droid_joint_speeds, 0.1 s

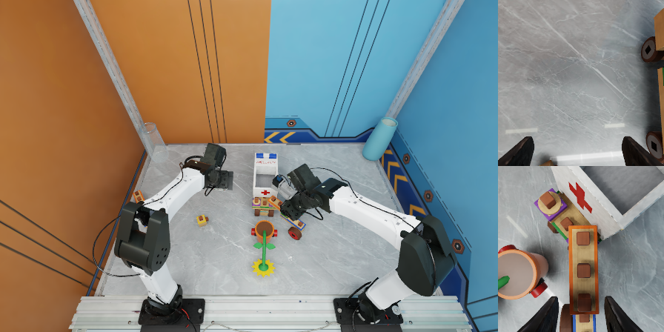R joints 36 91 68 -41 -4 -11, 303 -74 128, 33 31 -89, 73 -68 3, 45. L joints -20 99 78 -39 -7 -14, 413 184 136, 51 -4 -86, -7 -100 1, 84. Camera -135 58 871, 65 1 -76, 0 -100 -1

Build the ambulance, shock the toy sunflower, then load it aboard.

[0.00, 0.00, 0.00, 0.00, -0.01, -0.02, 0.51, -0.05, 0.17, 0.25, -0.47, -0.11, 0.37, 0.41]
